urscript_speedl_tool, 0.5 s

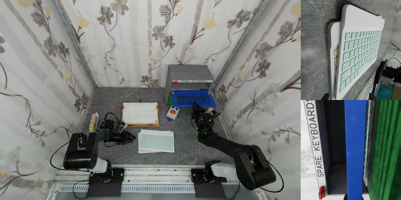R 311 656 495, 1 5 100, 1 100 -5, 7. L -106 824 315, 86 50 11, 49 -87 7, 39. Camera 878, 1 78 63, 100 -2 0

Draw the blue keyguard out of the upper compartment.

speedl(in_tool([0.032, 0.068, 0.018, -0.01, -0.05, 0.01]), a=5) # right
rq_move(255) # right
speedl(in_tool([0.000, 0.000, 0.000, 0.00, 0.00, 0.00]), a=5) # left
rq_move(150) # left
